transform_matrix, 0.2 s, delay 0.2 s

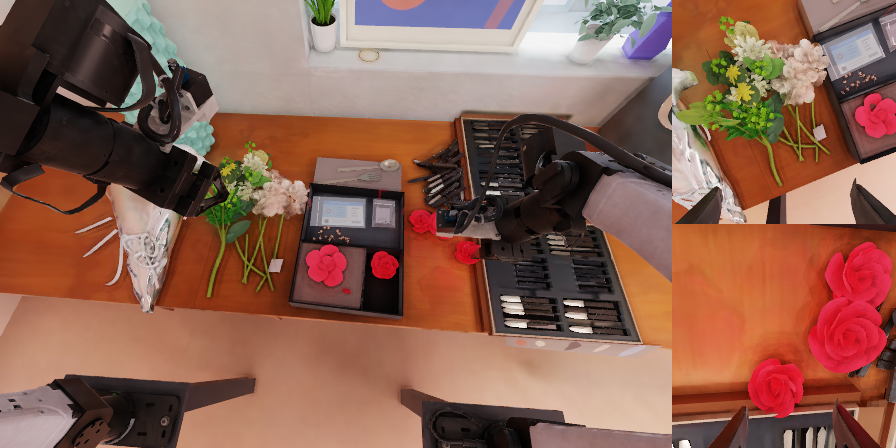R 318 -291 65, 12 20 -97, 99 -1 13, 51. L 307 146 242, 34 -16 -93, -42 -91 0, 78. Camera 98 -66 572, 43 6 -90, 6 -100 -3
right matrix: -0.015 0.992 0.125 0.318 0.980 -0.010 0.197 -0.291 0.197 0.125 -0.972 0.065; gripper: 0.051
left matrix: 0.840 -0.424 0.337 0.307 -0.394 -0.906 -0.157 0.146 0.372 -0.001 -0.928 0.242; gripper: 0.078

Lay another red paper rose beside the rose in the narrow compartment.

right matrix: 0.009 1.000 0.028 0.315 0.980 -0.014 0.198 -0.298 0.198 0.025 -0.980 0.029; gripper: 0.052
